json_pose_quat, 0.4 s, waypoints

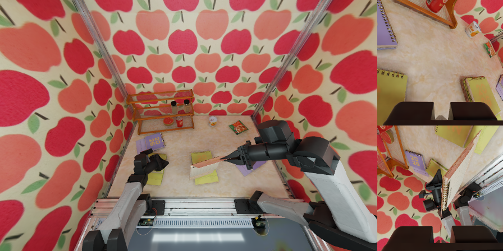R 119 -70 389, 21 70 -69, -83 -24 -50, 1. L 231 204 72, 70 -53 -48, -15 -77 63, 0. Camera -58 62 799, 65 0 -76, -1 -100 -1
{"right": {"position": [0.119, -0.070, 0.389], "rotation": [0.382, -0.781, 0.483, 0.103], "gripper": 0.001}, "left": {"position": [0.231, 0.204, 0.072], "rotation": [0.337, 0.859, 0.062, 0.381], "gripper": 0.000}}

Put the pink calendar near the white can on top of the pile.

{"right": {"position": [0.145, -0.096, 0.333], "rotation": [0.399, -0.770, 0.492, 0.075], "gripper": 0.000}, "left": {"position": [0.232, 0.204, 0.072]}}
